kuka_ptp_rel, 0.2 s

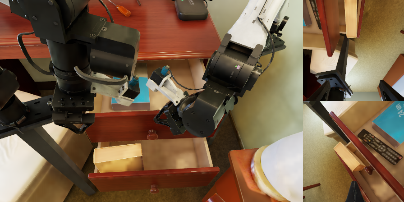R joints 121 129 84 -25 41 86, -148 59 419, 42 55 -72, 53 -79 -30, 0. L joints -123 87 61 -75 3 -18, -120 230 509, 5 18 -98, -97 26 -1, 81. Camera -391 180 842, 57 -24 -79, -39 -92 0

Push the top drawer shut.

R: PTP_REL {A1 1.83, A2 4.33, A3 4.49, A4 -4.92, A5 1.11, A6 -2.77}
L: GRIP(80.7)
